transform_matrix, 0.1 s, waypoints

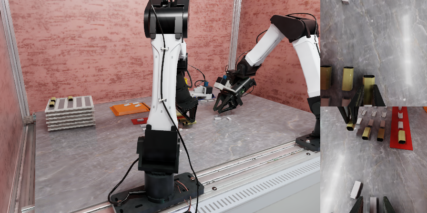R 345 -146 32, 0 82 -58, 100 1 0, 29. L 287 31 41, -2 -40 -92, -100 9 -1, 15. Camera -370 485 360, 85 -42 -32, -44 -90 0
right matrix: -0.007 1.000 -0.004 0.345 0.577 0.007 0.816 -0.146 0.816 0.003 -0.577 0.032; gripper: 0.029
left matrix: -0.088 -0.996 -0.022 0.287 -0.914 0.089 -0.396 0.031 0.396 -0.015 -0.918 0.041; gripper: 0.015

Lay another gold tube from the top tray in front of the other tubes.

right matrix: -0.004 1.000 -0.011 0.345 0.578 0.011 0.816 -0.146 0.816 -0.003 -0.578 0.018
left matrix: -0.128 -0.990 -0.062 0.283 -0.901 0.142 -0.410 0.028 0.415 0.003 -0.910 0.025; gripper: 0.009
